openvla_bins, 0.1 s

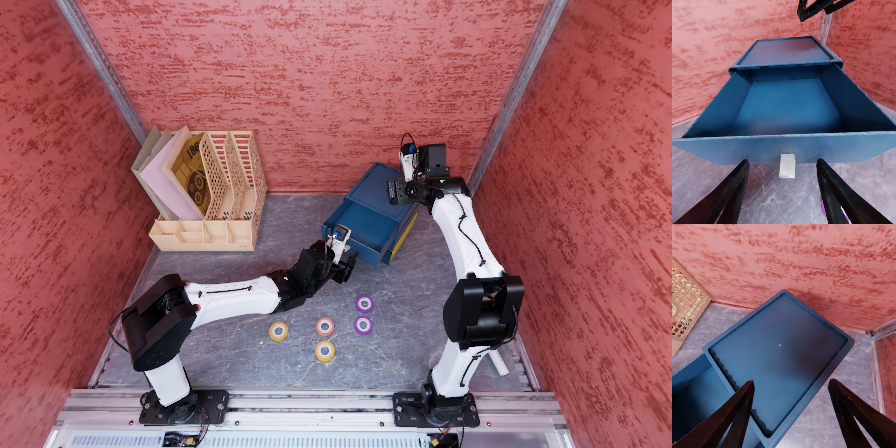R 187 -99 852, -17 -13 98, 97 -20 14, 74. L 21 73 840, 48 -37 79, 84 46 -30, 67. Camera 881, 0 -64 -77

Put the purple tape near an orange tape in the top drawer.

128 128 128 128 128 128 218 128 128 128 128 128 128 198
